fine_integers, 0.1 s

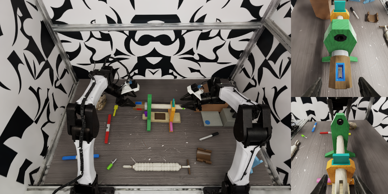R 408 -137 179, 4 94 -33, 100 -5 0, 42. L 420 123 183, -3 -77 -64, -100 4 0, 60. Camera -126 59 882, 63 0 -78, 0 -100 0
40794,-13665,17908,-14913,-14170,-10587,4224,42028,12343,18315,16622,-17330,7809,5959

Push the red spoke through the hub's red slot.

41000,-13700,19033,-14513,-13986,-10970,4247,42011,12349,18313,16624,-17326,7800,6025
